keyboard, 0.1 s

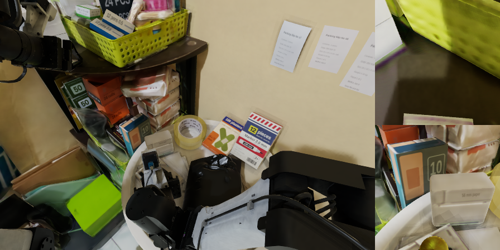R -93 463 274, -29 24 92, 95 1 30, 17. L -310 251 459, 9 63 77, 99 1 -12, 74. Camera 534, 0 73 68, 100 1 0

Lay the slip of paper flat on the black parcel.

R> f3 x4
